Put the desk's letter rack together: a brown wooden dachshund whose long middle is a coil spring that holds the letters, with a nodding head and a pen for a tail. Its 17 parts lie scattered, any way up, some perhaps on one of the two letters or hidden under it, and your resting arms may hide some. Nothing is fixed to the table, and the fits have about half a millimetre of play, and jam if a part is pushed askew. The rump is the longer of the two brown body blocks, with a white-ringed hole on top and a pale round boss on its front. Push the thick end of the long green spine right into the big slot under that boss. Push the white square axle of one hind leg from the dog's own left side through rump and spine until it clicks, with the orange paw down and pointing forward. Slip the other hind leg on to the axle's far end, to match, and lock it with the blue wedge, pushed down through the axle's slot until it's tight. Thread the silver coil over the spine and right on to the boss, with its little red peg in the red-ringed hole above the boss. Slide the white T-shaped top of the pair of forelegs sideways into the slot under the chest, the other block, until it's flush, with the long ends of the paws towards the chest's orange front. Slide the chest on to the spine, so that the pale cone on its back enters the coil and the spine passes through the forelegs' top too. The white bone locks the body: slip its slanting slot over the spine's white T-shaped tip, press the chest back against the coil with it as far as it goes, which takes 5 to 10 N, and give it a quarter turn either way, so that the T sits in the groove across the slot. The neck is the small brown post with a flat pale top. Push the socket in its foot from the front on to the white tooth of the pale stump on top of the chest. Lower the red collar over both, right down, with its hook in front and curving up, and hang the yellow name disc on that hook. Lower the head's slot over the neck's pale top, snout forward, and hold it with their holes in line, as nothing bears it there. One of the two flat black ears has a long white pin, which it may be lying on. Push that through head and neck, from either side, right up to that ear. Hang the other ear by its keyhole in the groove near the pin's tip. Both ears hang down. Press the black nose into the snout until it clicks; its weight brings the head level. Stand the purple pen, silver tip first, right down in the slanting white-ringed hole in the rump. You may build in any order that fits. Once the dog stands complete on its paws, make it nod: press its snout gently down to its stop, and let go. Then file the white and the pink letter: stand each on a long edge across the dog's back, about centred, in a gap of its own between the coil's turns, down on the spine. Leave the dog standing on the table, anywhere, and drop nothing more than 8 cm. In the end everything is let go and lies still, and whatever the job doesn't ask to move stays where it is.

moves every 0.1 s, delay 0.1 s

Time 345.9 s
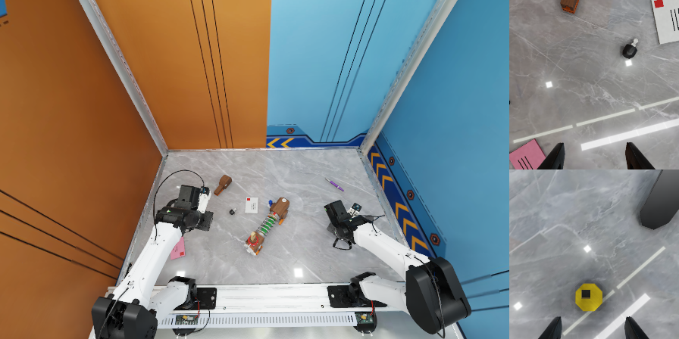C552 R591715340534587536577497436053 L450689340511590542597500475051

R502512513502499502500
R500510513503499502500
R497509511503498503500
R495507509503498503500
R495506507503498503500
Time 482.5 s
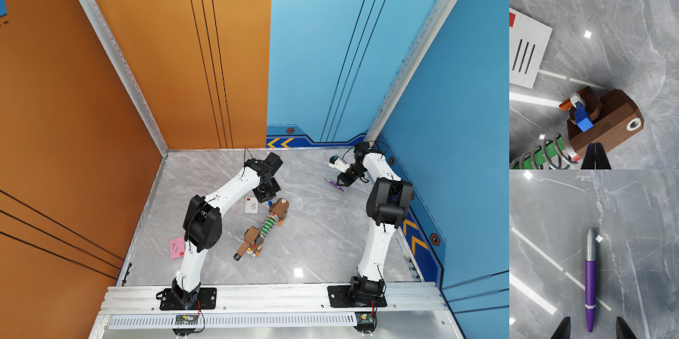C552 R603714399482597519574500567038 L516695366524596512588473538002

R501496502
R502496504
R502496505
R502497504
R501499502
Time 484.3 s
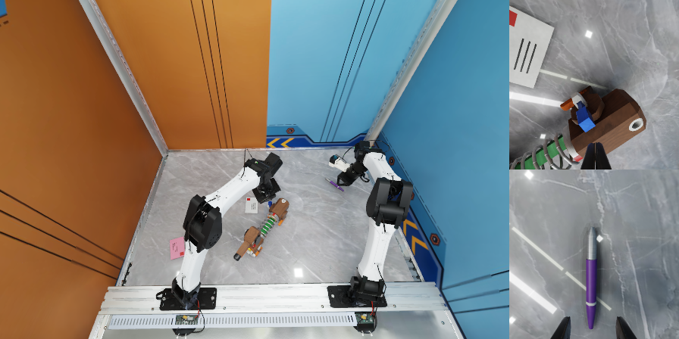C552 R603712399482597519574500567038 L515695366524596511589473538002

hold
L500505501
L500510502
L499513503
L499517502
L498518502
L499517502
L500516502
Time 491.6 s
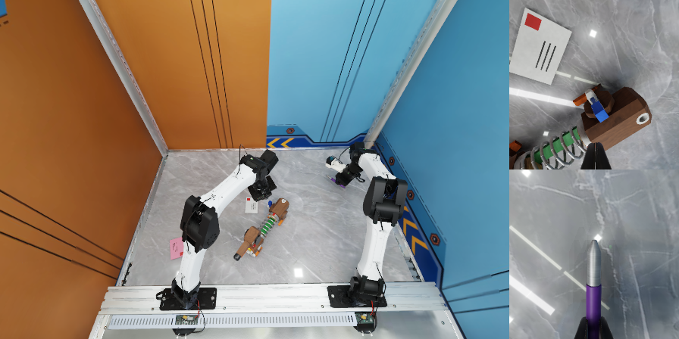C552 R599715402486597519570496571010 L508690365522597511589476539002

R445443486501461477491 L460476487506500500500
R449441483502459475491 L461482485505500501500
R457437484504458474491 L461486483504500501500
R462437483506459473491 L461488483504500501500
R464439482506458472491 L462489482505500501500
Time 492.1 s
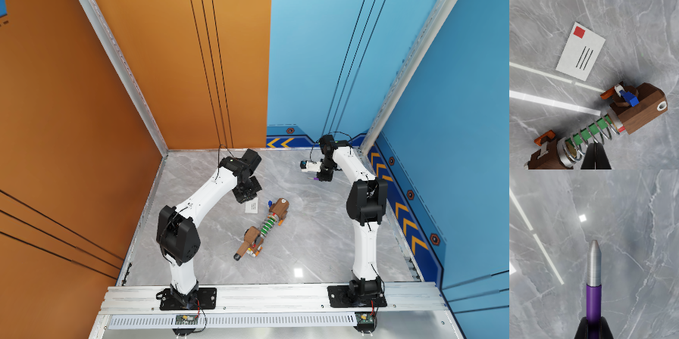C552 R574704398506599515521484596010 L493683359521597516588474539002

R463443480506458472491 L462491480505500501500
R463445481506458472491 L463493479505500501500
R464446480506459472491 L464495479504500502500
R465446479507459471491 L466497479504500502500
R466448476507460471491 L471499481504501502500
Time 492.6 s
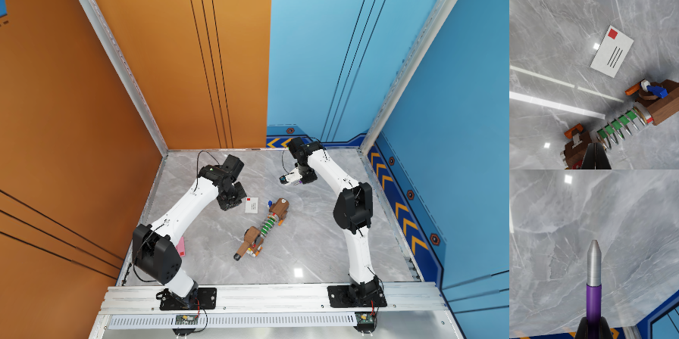C552 R556696392524594526467483593010 L481681352519596520588474539002

R467450474507461471491 L476501483503501502500
R473457475507466474491 L483501488503501501500
R478463479507471476491 L488501492
R488473484507480483491 L492501495
R493480488507487488491 L494500496
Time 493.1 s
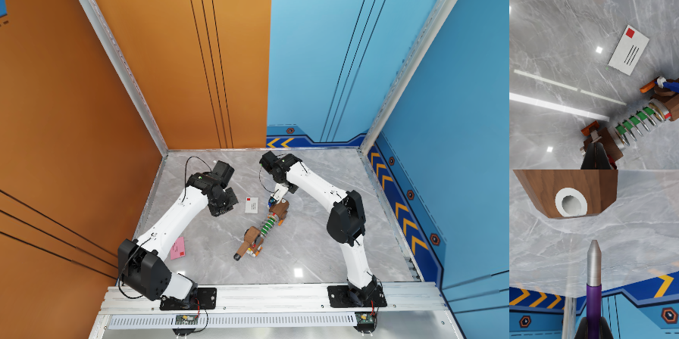C552 R538690381536582545423499564010 L474681347518596522589475538002

R499482492506493494491 L496500497
R502480496506497497491 L495500496
R504478497505498499491 L495500496
R503477496504499500491 L495500496
R503476495504498501491 L496499497
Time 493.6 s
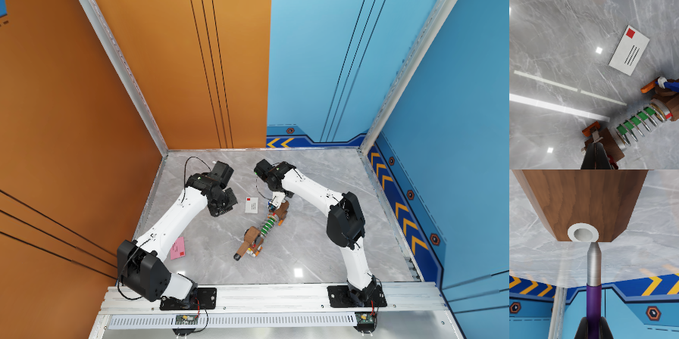C552 R537692380539578549420502560010 L473681347518596523589474538002

R503476495503498501491 L498499498
R503475495503498501491
R502475495503498501491
R502477495
R503483497
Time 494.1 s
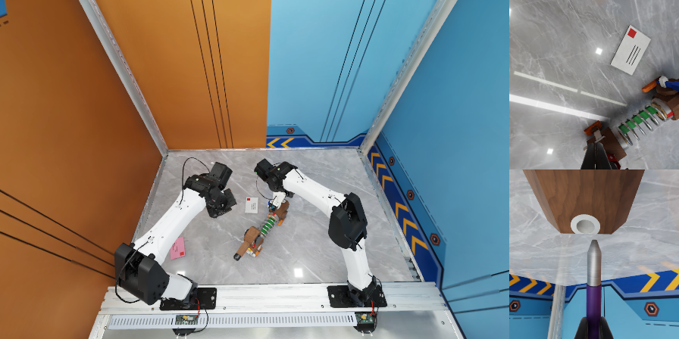C552 R537689379537578551420500559010 L473681346518596523589474538002

R503492499
R502499501
R501502502
R500502502
R500502502
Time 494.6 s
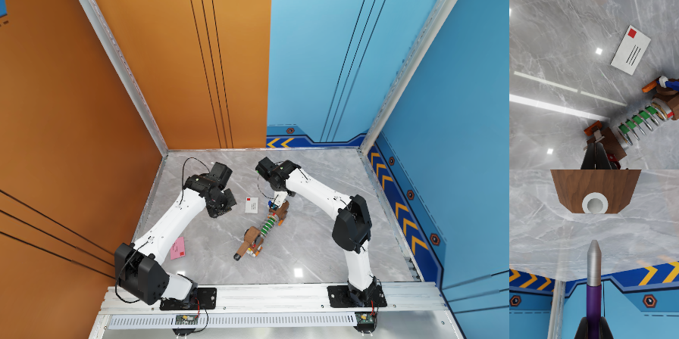C552 R538685378537577552419499559010 L473681346518596523589474538002

R499502502
R499502502
R499502502
R499503502
R499504501
R499504501
R500505500
R500506498
R499509496498501500491
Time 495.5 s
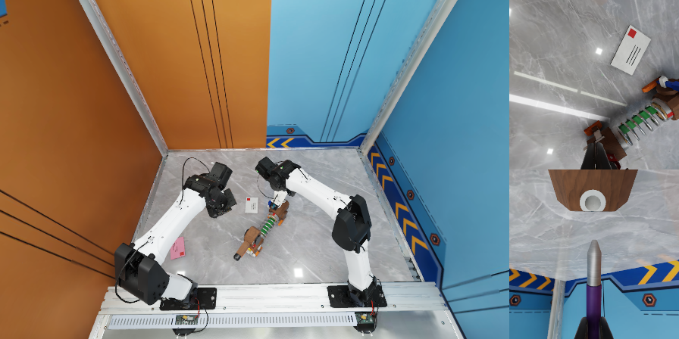C552 R538685379537577552419499559010 L473681346518596523589474538002

R498513494
R498516493
R497517492
R497515492
R497512494
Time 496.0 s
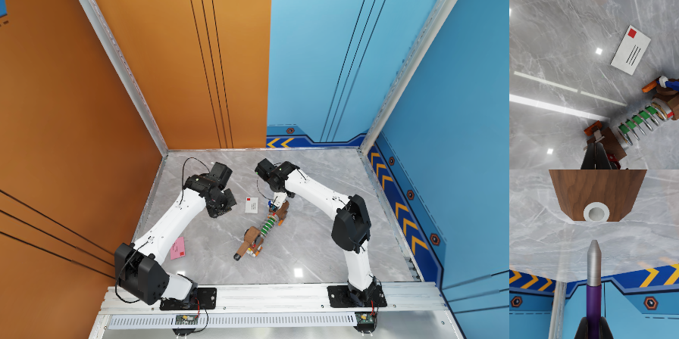C552 R538687377538577551419500559010 L473681346518596523589474538002

R498510496
R499509496
R499509496
R500509496
R500508496
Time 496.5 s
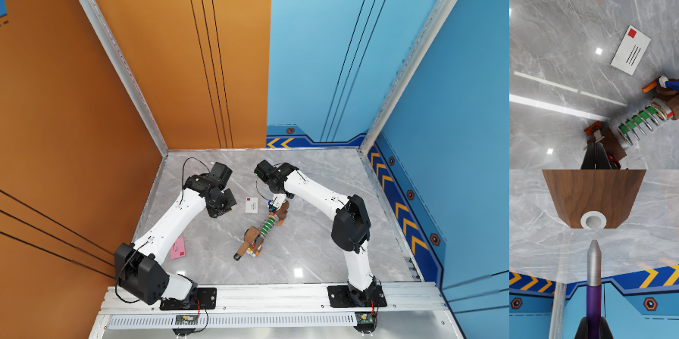C552 R537688377537577551420500559010 L473681346518596523589474538002

R499505497
R499503499
hold
hold
hold
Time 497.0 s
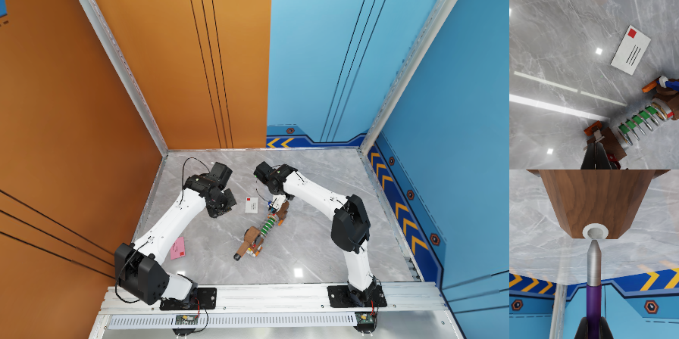C552 R537689377538577551420500559010 L473681346518596523589474538002

hold
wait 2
R500501499
hold
hold
R499501499
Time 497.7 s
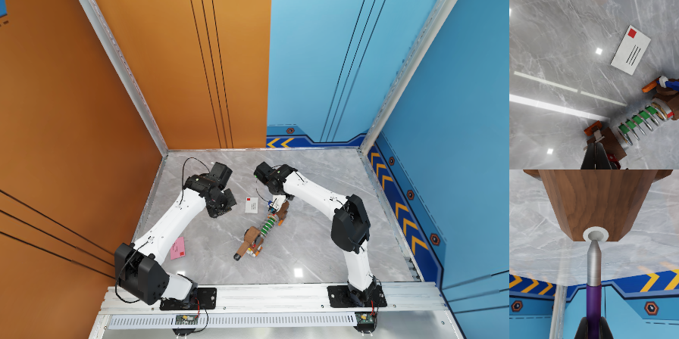C552 R537690376538578551420500560010 L473681346518596523589474538002

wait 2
R498501499
R498501499
R499501499
R500501499
R500501500
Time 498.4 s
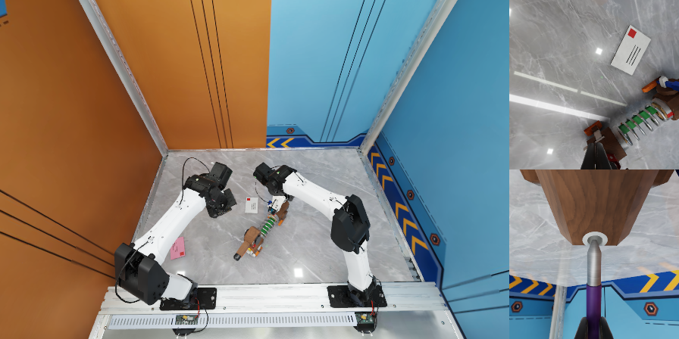C552 R537691376537578551420500559010 L473681346518596523589474538002

R500501500
hold
R499501499
R499503498
R498505497
R498505497
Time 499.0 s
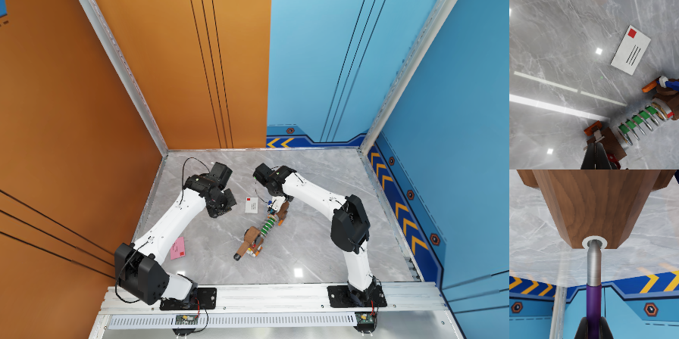C552 R536691375537578551419500559010 L473681346518596523589474538002

R499505497
R499504498
R499504498
R499505498499500500491
R498505497
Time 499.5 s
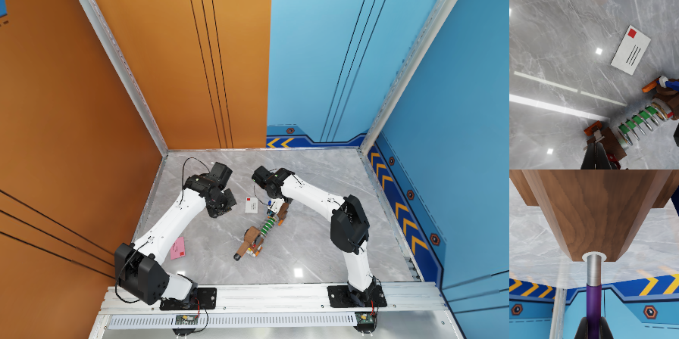C552 R535693374537578551419500559010 L473681346518596523589474538002

R498506497
R498507496
R497508496
R497508496
R498507496
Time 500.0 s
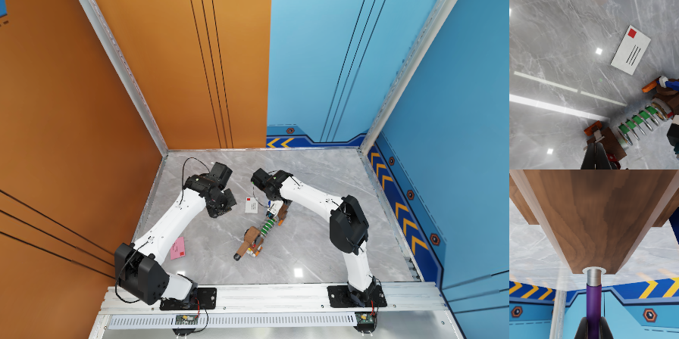C552 R534695373537578550419500559010 L473681346518596523589474538002

R498506497499500501491
R498506497
R498507496
R498507496
R499507496497499501491
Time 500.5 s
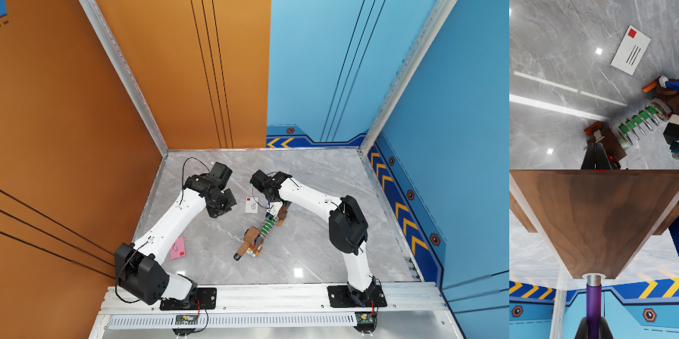C552 R534696373538577551419500559010 L473681346518596523589474538002

R500505497498500501491
R501504498
R501503498
R501503498
R501504499
R500504499
R500504499
R500504498
R500503498
R500503498
R499503498
R499503497
R499503498
R499503498
R498503498
R498503498
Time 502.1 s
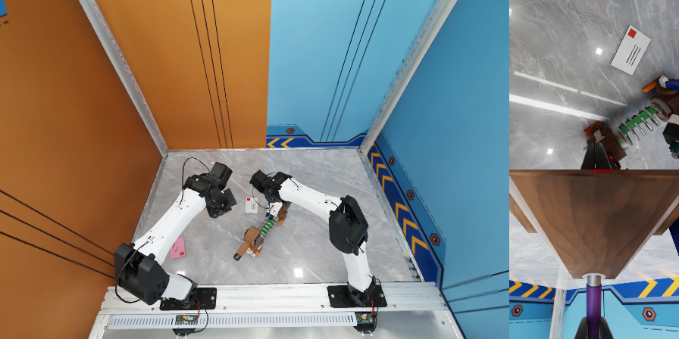C552 R534696373538577552419500559010 L473681346518596523589474538002

R499503498
R498503498499500501514
R498503498499500501514
R499502498499500501512
R502494504503501499500
R503491506505501497500
R502491506505501497500
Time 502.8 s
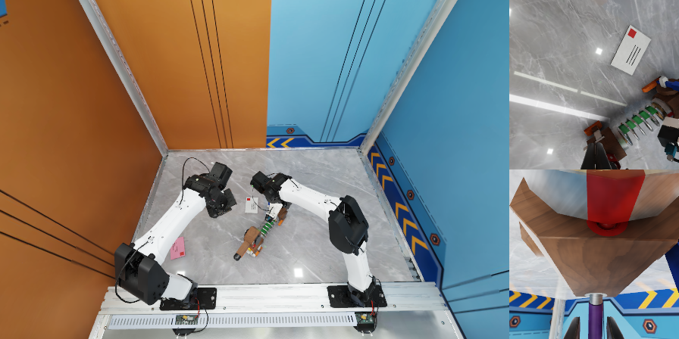C552 R533699371535581548419501558023 L473681346518596523589474538002

R503491507505501497500 L502498495
R504491507504501497500 L504495489
R502491504503500498500 L506488473502499501500
R499492500 L507482458503499502500
R496489495 L508480444503503502500
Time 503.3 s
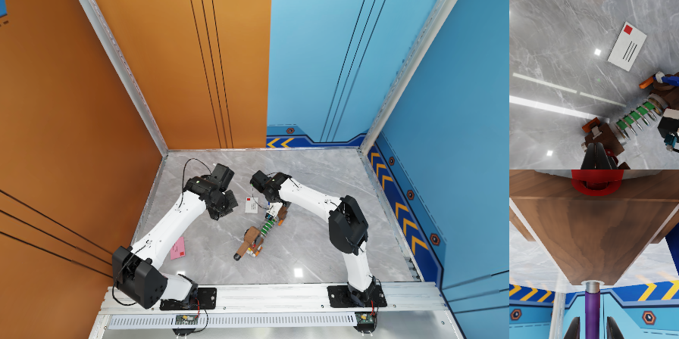C552 R534697373537578551419500559023 L476678341519595526590473535002

R494484492 L506481439502507501500
R492476486501500501500 L508489441500516501500
R492473479500500502500 L510496446498523500500
R503467469501499508500 L513503453497528500500
R514460462502498514500 L515506457497532499500
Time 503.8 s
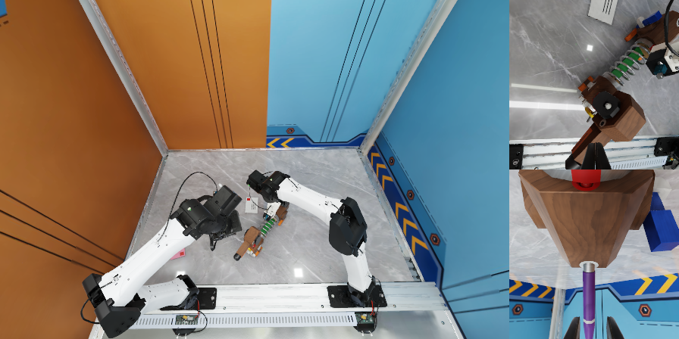C552 R531691369536578552419499558023 L482671321527593527594468515002

R525459456504497522500 L514513463497530498500
R526461457506496527500 L512517469498526497500
R520476463507494527500 L509520481498518497500
R512489470506493524500 L509518490499511497500
R503497482504494519500 L508513497500507497500
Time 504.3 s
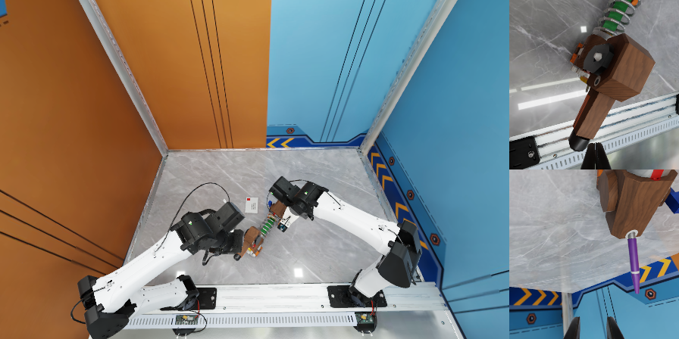C552 R544679351515581557420476555023 L485678309533593514594468488002

R498499490503495514500 L507508499500505497500
R493497497502496511500 L507503499501504496500
R494498499502497508500 L506500499500503497500
R495496500502497506500 L505499498500503497500
R496496500502497505500 L504499498500502498500
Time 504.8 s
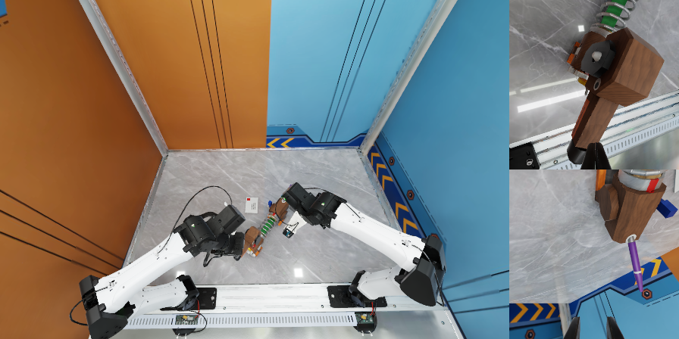C552 R544680348507581558421469552023 L486680309535593514593467486002

R497495499501498505500 L504499498500503498500
R497495499501498504500 L504500498
R498495499501499504500 L503500498
R498497500 L502501498
hold
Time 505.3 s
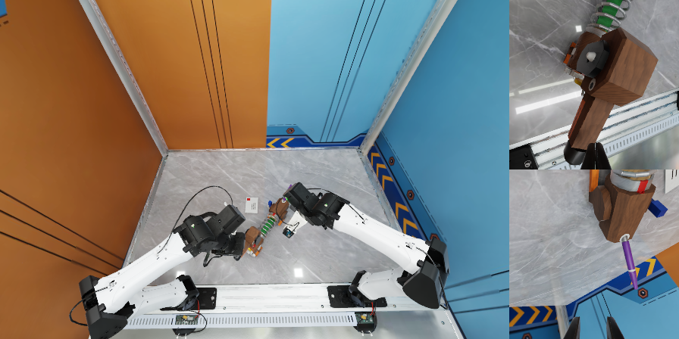C552 R544679348502581559421465551023 L487680309536592514593466484002

hold
hold
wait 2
L500503500
L499508500
L499511500
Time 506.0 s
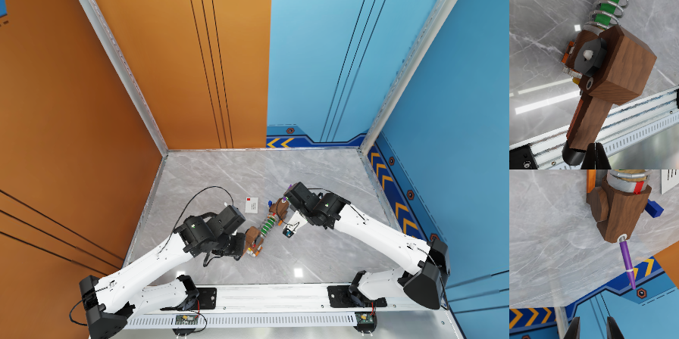C552 R543679348501581559421464550023 L487681308537592513592466484002

L500512501
L501510502
L501508502
L501507502
L502507503
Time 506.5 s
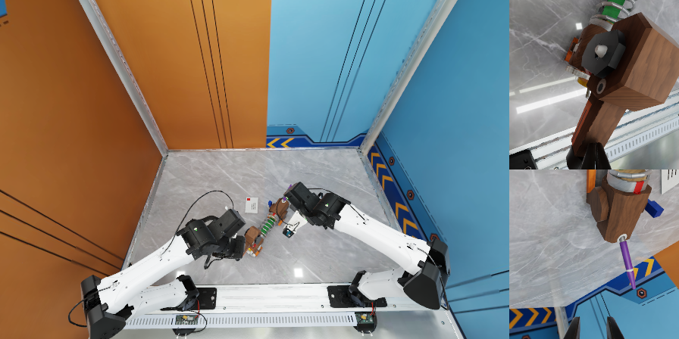C552 R543679348501581559421464550023 L486686308536592513593466483002

L502508503
L502509504
L502509504
L503509504
L503508505
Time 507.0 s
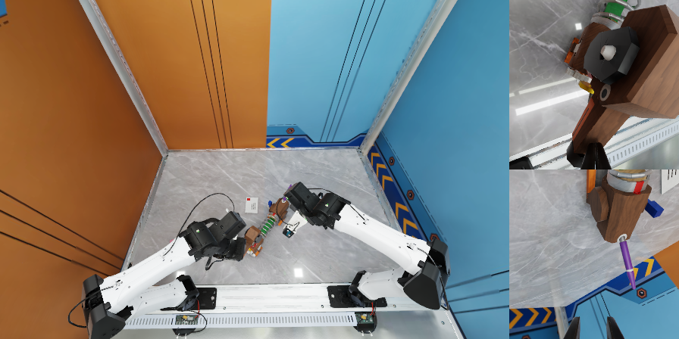C552 R543679348501581559421464550023 L487689308536592513592466483002

L503508505
L502508505
L501508504
L501507504
L501507503
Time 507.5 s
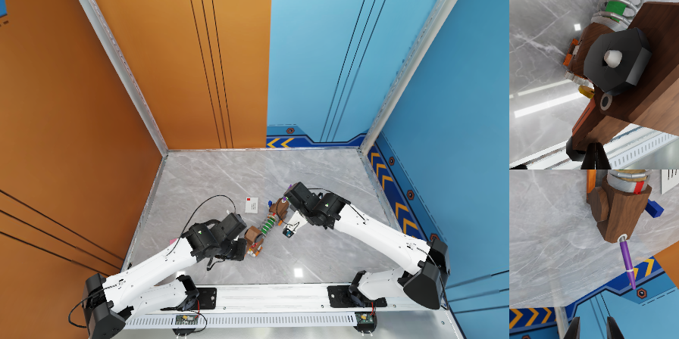C552 R543679348502581559421465551023 L487692308537592513592466482002

L501505504
L501504505
L501504505
L501504505
L501504505
L501504505
L501504505
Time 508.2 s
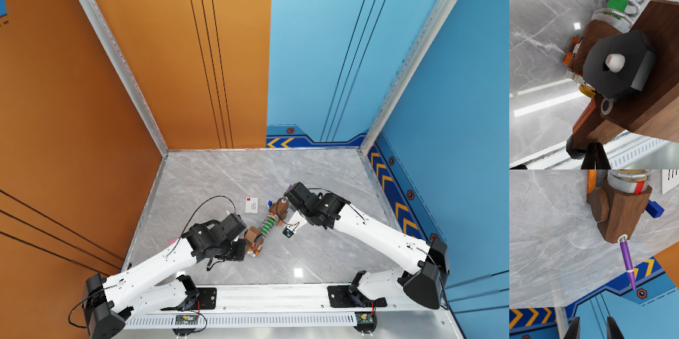C552 R543679348502581559421465551023 L487693308537592512592465483002

L501503504
L501503504
L501503504
L501503504
L501503504
L501503504
L501498503
L500493503
L499491503
L499488503
L498485502
L498483502
L496478500
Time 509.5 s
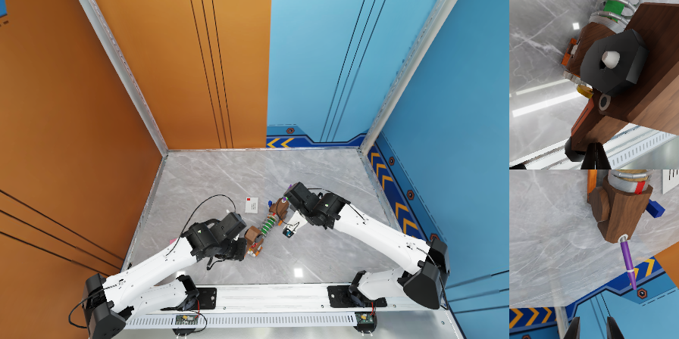C552 R543679348502581559421465551023 L488691309538592513592464483002

L496474499
L495466499
L494462498
L493467497
L492475496499499503500
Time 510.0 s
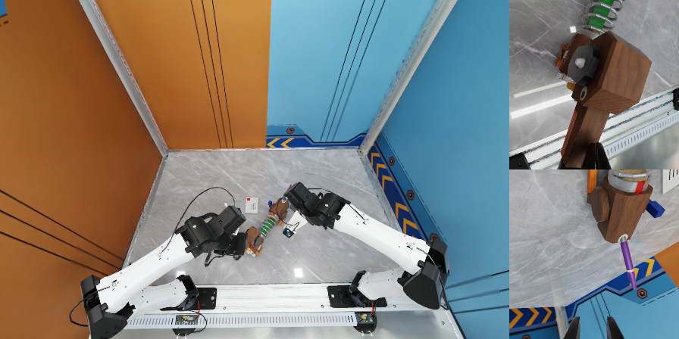C552 R543679348502581559421465551023 L489679310540590514591462482002

L491487495498499504500
L491493496498499504500
L493494497499499503500
L494494498
L495493499
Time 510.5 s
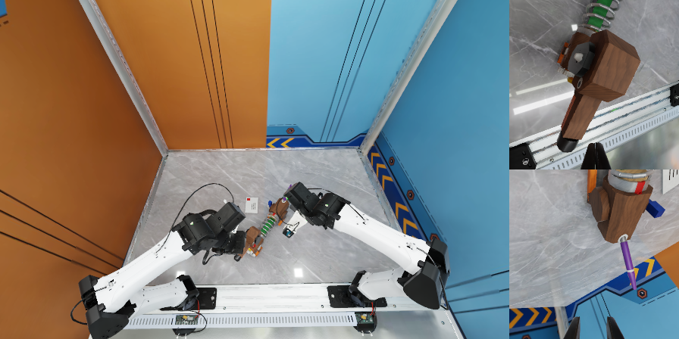C552 R543679348502581559421465551023 L488677309538592513592464483002

L496493499
L497494500
L497497500
L498499500
hold
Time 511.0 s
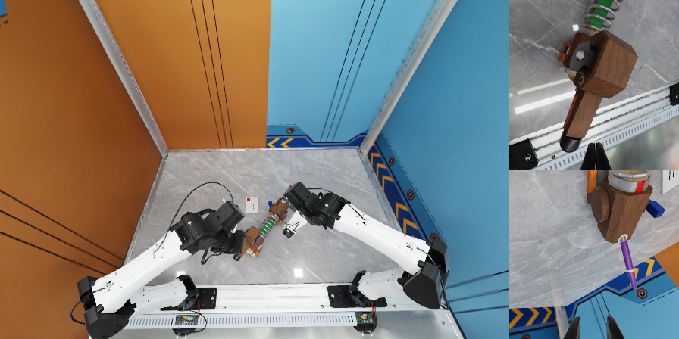C552 R543679348502581559421465551023 L487676308537592513592465483002

hold
hold
hold
L500498507500499501515
L499497514500499503515
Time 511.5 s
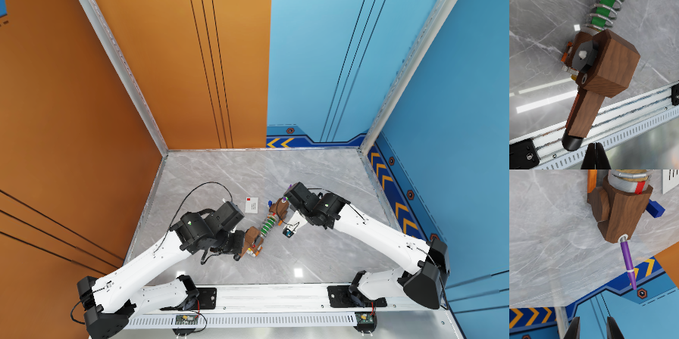C552 R543679348502581559421465551023 L487675309537592513592466483009

L496493534500498506523
L492491548500498510516
L488493562499499512523
L485497566497501513515
L487506567495502513523
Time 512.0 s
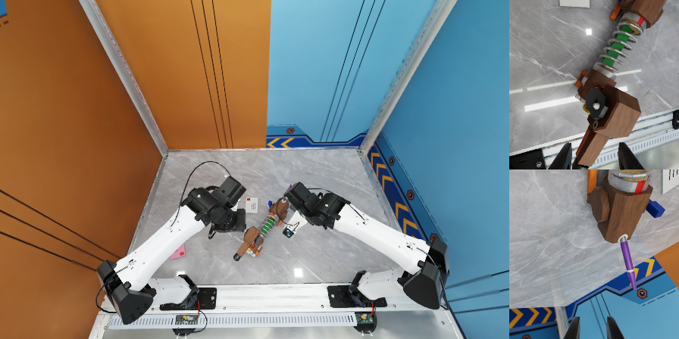C552 R543679348502581559421465551023 L485672327527595515596474492042

L492513566494503513515
L502525562494504512523
L507532559494504511515
L514541553494503510508
L517546551494502509500
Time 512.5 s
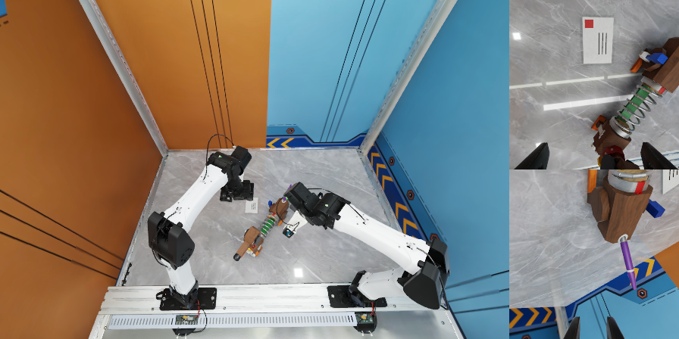C552 R543679348502581559421465551023 L486679357514599509599487494076

L518553545495501508500
L518558541495501508500
L514555530496501507500
L512551525498501506500
L506540514499500504500
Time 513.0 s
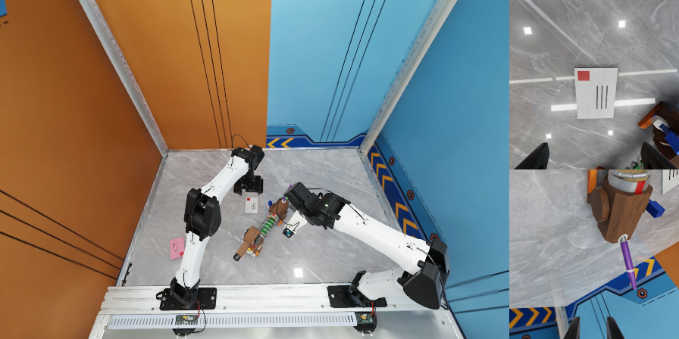C552 R543679348502581559421465551023 L493701375504600502600496495076

L504532508
L503522504
L501520500
L500515498
L500513496
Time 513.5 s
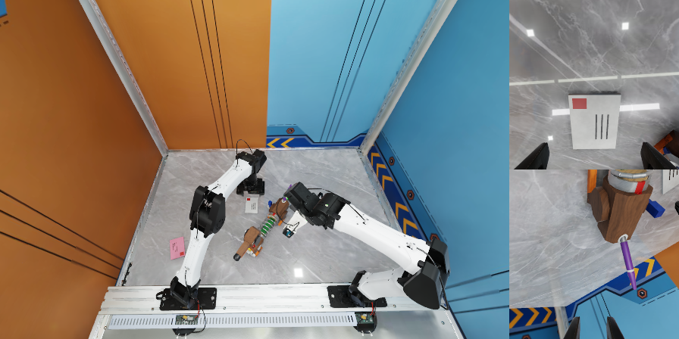C552 R543679348502581559421465551023 L495709379503600503600498495076

L499511495497500501500
L499511494497500502500
L498511494497500502500
L499511494497500502500
L499510494497500502500
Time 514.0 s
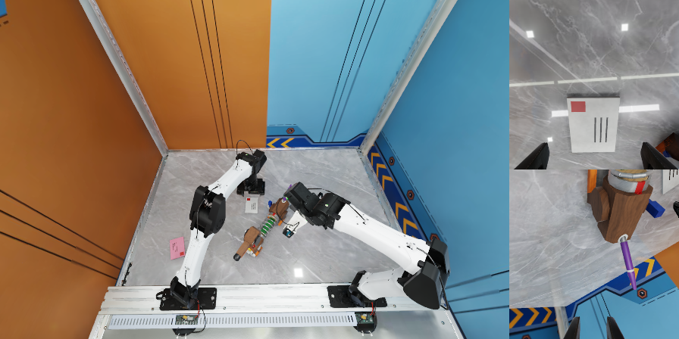C552 R543679348502581559421465551023 L495710379503600504600498495076

L499508496
L499505498
L499503499
hold
hold
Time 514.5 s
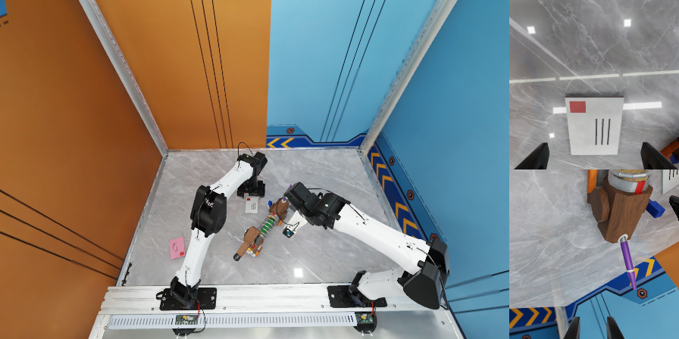C552 R543679348502581559421465551023 L495712378501600501600499495076

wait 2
L500504500
L500508500
L500513499
L500516500
L501515501
L502514503
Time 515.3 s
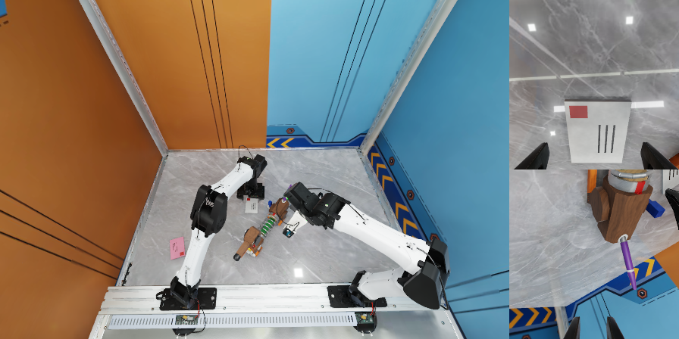C552 R543679348502581559421465551023 L494717376500600500600500495076

L503512504
L503511504
L502509503
L502508502
L502506502
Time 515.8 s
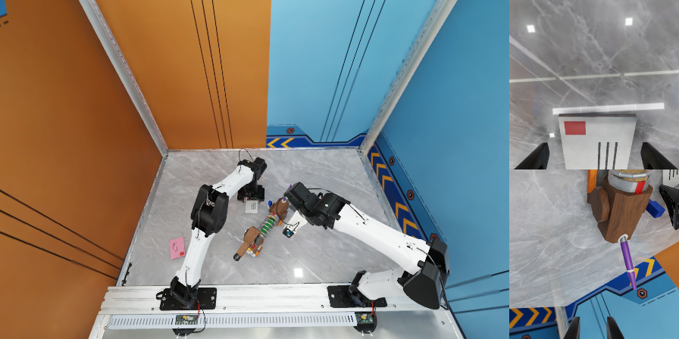C552 R543679348502581559421465551023 L494720377501600501600499495076

L501504502
L501503501
L501503500
L501503500
L500502500
